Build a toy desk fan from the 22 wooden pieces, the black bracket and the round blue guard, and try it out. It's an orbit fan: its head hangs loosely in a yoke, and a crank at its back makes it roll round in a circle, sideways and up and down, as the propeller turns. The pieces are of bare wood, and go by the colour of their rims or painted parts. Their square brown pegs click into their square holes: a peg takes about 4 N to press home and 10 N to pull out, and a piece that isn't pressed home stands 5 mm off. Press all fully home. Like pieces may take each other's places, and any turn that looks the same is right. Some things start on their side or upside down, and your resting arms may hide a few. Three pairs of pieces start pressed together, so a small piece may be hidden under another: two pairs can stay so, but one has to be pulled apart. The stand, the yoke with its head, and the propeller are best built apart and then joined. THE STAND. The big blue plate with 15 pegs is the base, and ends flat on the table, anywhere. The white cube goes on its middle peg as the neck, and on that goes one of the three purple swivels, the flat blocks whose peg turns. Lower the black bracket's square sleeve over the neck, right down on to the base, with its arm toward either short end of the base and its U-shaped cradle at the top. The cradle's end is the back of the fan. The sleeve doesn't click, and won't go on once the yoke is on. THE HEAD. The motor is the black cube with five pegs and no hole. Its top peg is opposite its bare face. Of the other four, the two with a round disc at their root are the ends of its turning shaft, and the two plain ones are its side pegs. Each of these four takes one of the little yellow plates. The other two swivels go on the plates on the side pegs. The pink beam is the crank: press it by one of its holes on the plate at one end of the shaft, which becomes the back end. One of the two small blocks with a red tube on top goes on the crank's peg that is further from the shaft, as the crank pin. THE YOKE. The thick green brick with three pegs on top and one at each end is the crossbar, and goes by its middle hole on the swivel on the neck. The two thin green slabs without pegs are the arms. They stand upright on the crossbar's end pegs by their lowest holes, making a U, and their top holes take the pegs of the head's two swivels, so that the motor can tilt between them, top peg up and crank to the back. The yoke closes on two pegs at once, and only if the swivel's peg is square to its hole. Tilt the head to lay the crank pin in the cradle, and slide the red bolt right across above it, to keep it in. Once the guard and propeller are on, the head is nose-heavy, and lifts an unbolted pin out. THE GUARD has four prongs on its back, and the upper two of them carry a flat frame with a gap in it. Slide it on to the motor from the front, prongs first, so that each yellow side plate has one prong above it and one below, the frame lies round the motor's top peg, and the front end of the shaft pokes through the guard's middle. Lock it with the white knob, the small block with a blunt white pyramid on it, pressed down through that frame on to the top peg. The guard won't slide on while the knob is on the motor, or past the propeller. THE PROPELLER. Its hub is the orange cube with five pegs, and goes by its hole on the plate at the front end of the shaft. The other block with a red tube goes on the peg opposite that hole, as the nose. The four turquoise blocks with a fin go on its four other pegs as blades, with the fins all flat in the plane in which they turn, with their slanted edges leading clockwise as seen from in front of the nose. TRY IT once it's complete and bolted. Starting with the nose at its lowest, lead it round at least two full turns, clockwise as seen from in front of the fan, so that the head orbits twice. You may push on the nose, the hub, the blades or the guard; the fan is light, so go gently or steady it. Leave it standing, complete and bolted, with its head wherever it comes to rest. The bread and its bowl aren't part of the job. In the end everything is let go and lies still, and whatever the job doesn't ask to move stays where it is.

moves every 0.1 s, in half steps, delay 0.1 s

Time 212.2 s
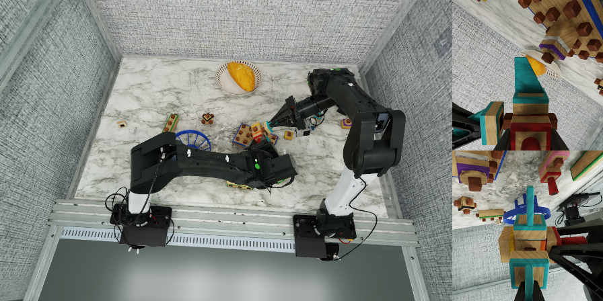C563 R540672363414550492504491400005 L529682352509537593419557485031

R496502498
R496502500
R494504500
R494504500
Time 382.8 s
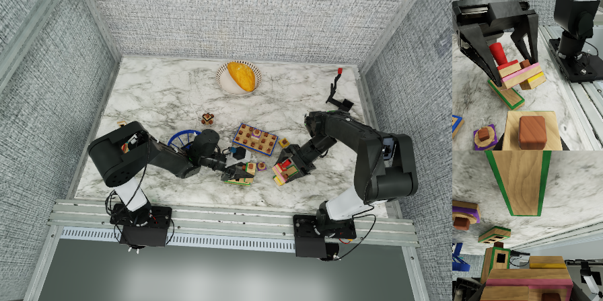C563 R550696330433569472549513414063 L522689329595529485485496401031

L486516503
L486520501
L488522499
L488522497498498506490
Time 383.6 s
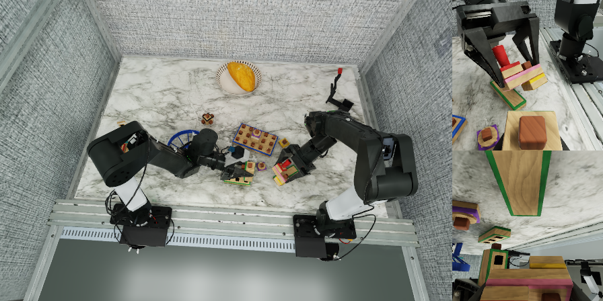C563 R550696330433569472549513414063 L521689330595528485485497401031

L494514500
L498510502
L498510502
L498510502
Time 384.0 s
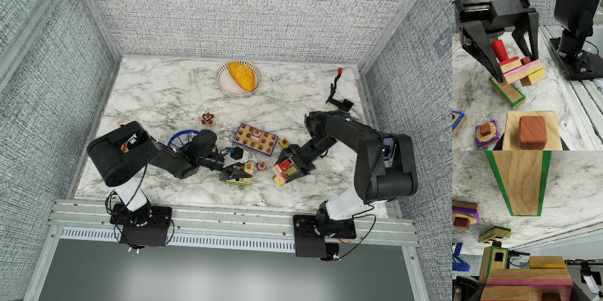C563 R550696330433569472549513414063 L520690329595529485485496401031

L498510500
L498508502
L498506500
hold
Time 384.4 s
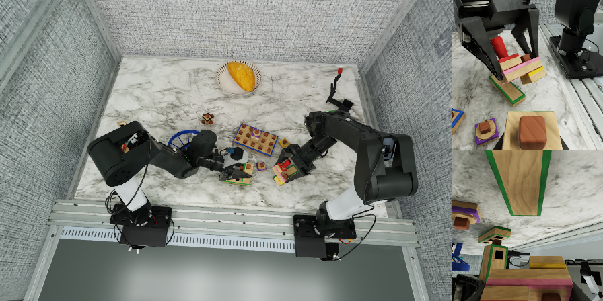C563 R550696330433569472549513414063 L520691329594529485486496401031

hold
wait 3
L502500496
L504500494
L504500494
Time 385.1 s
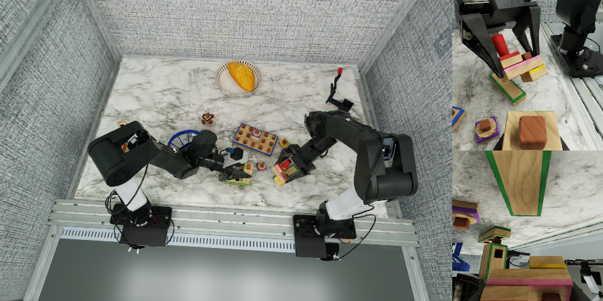C563 R550696330433569472549513414063 L520692330594530486486496401031

L504500494
L504500494
L504498494
L504496494
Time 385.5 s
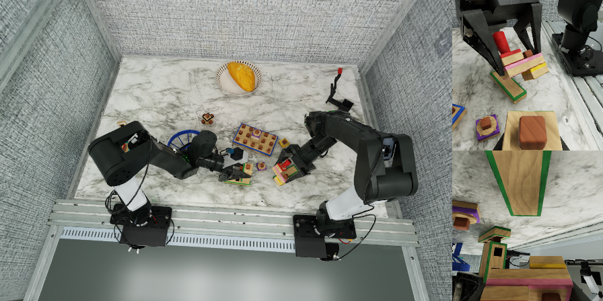C563 R550696330433569472549513414063 L520692330594531486487496401031

L502496496
L502496496
L502496498
L502496500
hold
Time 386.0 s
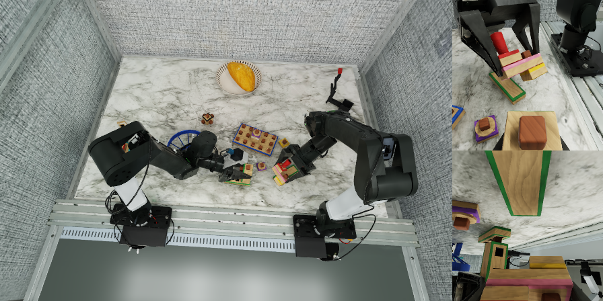C563 R550696330433569472549513414063 L520692329594530486487496401031

hold
L502498498
L504498498
L504498498
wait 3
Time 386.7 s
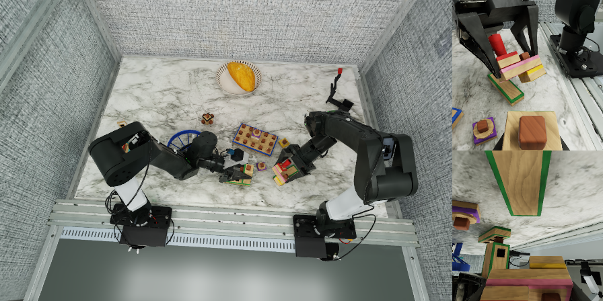C563 R550696330433569472549513414063 L520692329594530486487496401031

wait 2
L500500500
L500502500
L500504500
L500504500
L498504500
L498504500
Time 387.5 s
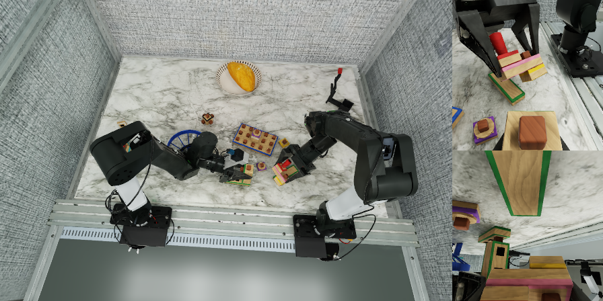C563 R550696330433569472549513414063 L521692329594530486487496401031

L498506498
L498508498
L498506498
L498506498
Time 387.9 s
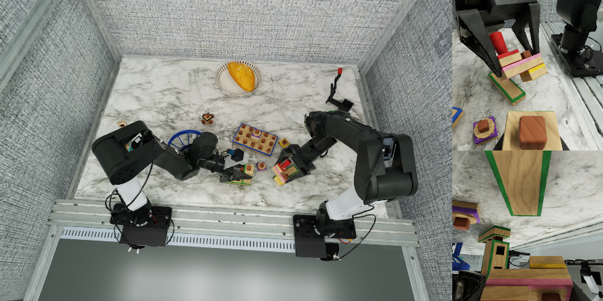C563 R550696330433569472549513414063 L521693329594530486487496401031

L498504498
L498504498
L496502498
L496502498
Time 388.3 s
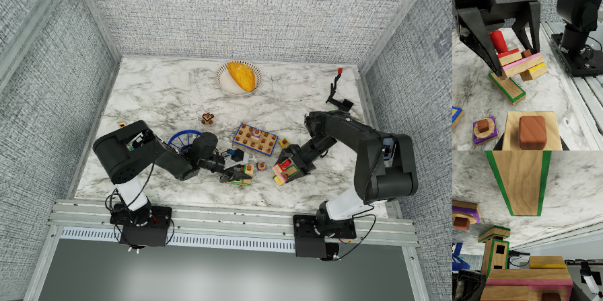C563 R550696330433569472549513414063 L521693329594530486487496401031

L498502498
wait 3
L498504498
L500506498
L500510500
L500514500
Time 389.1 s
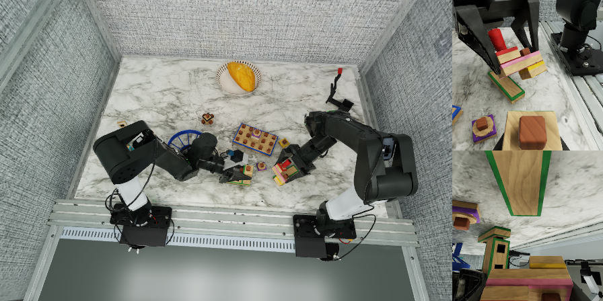C563 R550696330433569472549513414063 L520694329595529486487497401031

L496528496496500506490
L490540495491498513490
L483556491487498521490
L475572486482496529490
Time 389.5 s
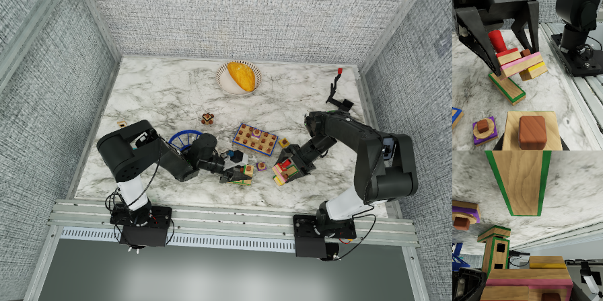C563 R550696330433569472549513414063 L521694329595528486486498401031

L469582484480496533490
L465592480476496538490
L465588480476496538490
L467584480478496535490
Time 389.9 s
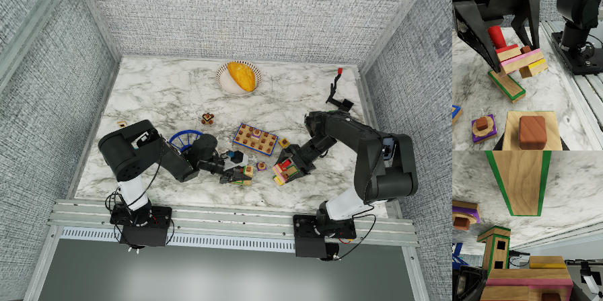C563 R550696330433569472549513414063 L521695329595529487487497401031

L467584480476496536490
L467584480476496536490
L479554487485498523490
L492524495493500510490
L494516496494500506490
L496510498496500504490
L496510498496500504490
L496510496496500504490
L496510496496500504490
L496510498496500504490
L496512498496500504490
L496510498496500504490
L498510496496500504490
L498510496496500504490
L498510496496500504490
L496510498496500504490
L496510498
L498510498
L498496498
L496480498
L499466492503518512490
L503454488509538517490
L511450479515564513490
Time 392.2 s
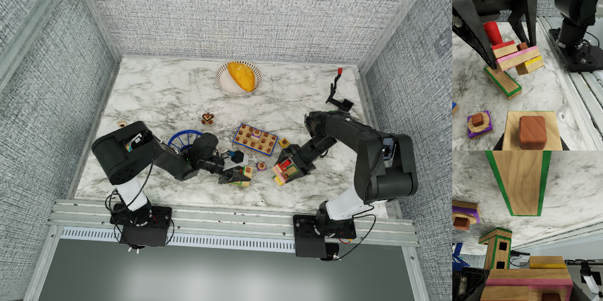C563 R550696330433569472549513414063 L521694328591536480481494402031

L510452473514582507490
L503474456504594494490
L496494438489598483490
L484516437483576479490
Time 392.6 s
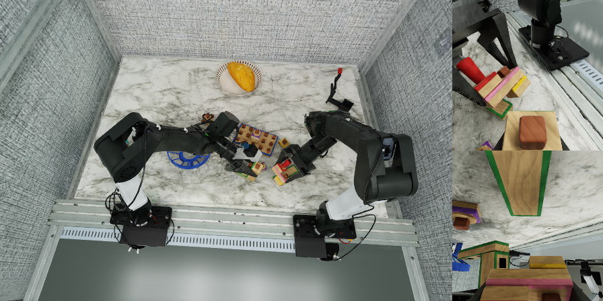C563 R550696330433569472549513414063 L527690327575541448444498417031

L481516447483550477490
L481490461488528475490
L495476480495514478490
L499476492497508484490
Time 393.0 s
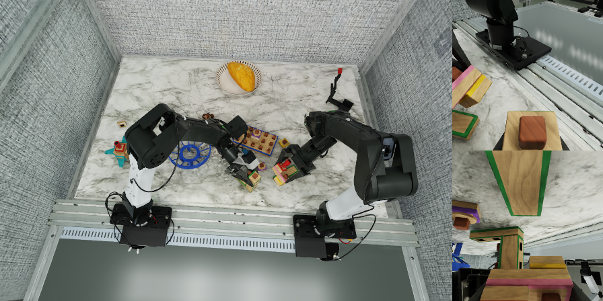C563 R550696330433569472549513414063 L524695322566533432429496429031

L504476496497504488490
L504476498497504488490
L506476498497504488490
L506478500497504490490
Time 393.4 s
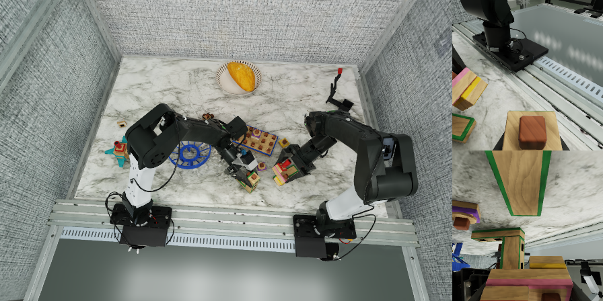C563 R550696330433569472549513414063 L523694322566532432429497430031

L506482502499502492490
L506486504500500494490
L504494502
L502496502
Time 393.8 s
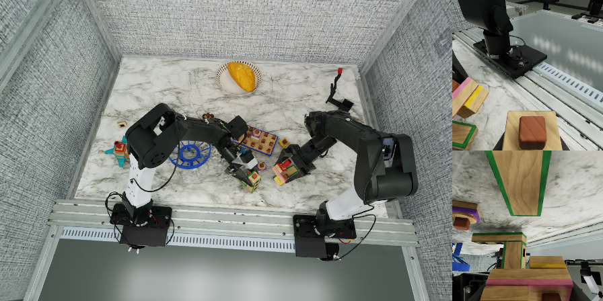C563 R550696330433569472549513414063 L524692321566529430428499431031

hold
hold
hold
L500504500
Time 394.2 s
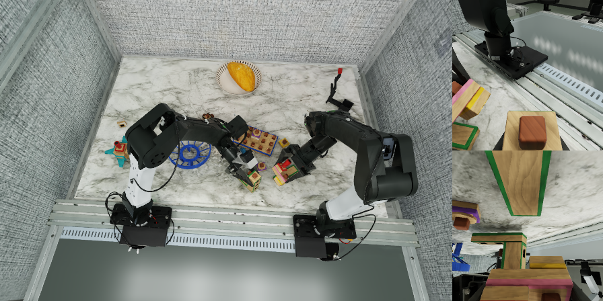C563 R550696330433569472549513414063 L524692322566528431428499431031

L500510500
L498512498
L498516498
L496518496
